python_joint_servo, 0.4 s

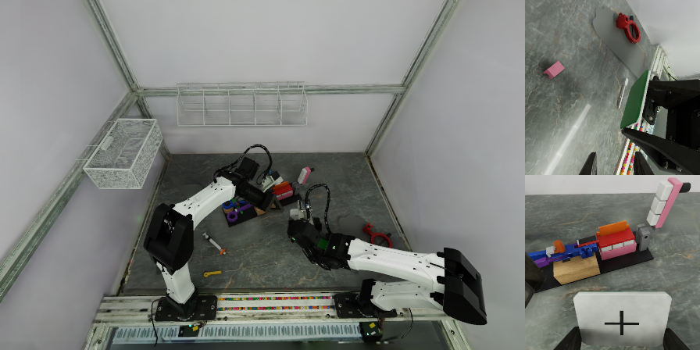R joints 62 71 43 -18 44 38, 253 -89 169, 84 10 -53, 10 -99 -3, 61. L joints -31 103 83 -44 50 0, 285 -13 193, -15 -80 -58, -60 -39 70, 29. Camera -114 58 871, 64 -2 -77, -2 -100 1
right.servo_j([1.081, 1.239, 0.743, -0.317, 0.763, 0.666])
right.gripper.move(0.061)
left.servo_j([-0.535, 1.792, 1.442, -0.766, 0.865, 0.000])
left.gripper.move(0.029)

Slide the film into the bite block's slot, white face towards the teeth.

right.servo_j([1.081, 1.239, 0.743, -0.317, 0.763, 0.668])
right.gripper.move(0.050)
left.servo_j([-0.529, 1.772, 1.416, -0.644, 0.972, 0.235])
left.gripper.move(0.028)
